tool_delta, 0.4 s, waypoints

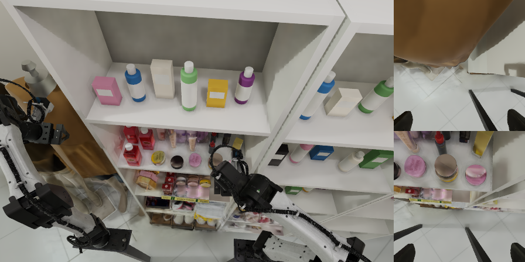R 145 731 295, 3 83 56, 100 -3 -1, 94. L -492 653 426, 6 88 47, 100 -2 -9, 94. Camera 1315, 2 82 57, 100 -2 0

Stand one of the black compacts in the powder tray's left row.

R497353556497527509500
